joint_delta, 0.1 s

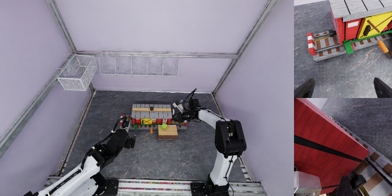R joints 6 116 77 -30 -57 -18, 406 -116 96, 11 86 -50, 62 -45 -64, 0. L joints -37 52 33 -22 -17 -14, 256 168 148, 74 -20 -64, -27 -96 0, 89. Camera -51 50 859, 64 1 -77, 3 -100 1

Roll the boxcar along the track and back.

R533479490576516562500 L500500500500500500501
